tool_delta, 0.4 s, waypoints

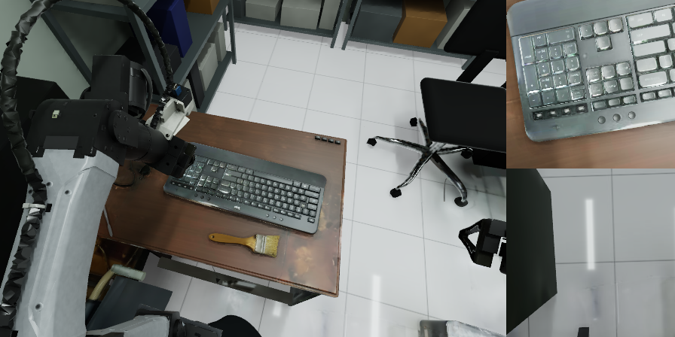R 378 403 96, 13 88 45, 96 0 -27, 93. L -158 436 286, 12 89 45, 89 9 -44, 74. Camera 705, 0 87 50, 100 0 0

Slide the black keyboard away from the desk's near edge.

L518484551500496533486
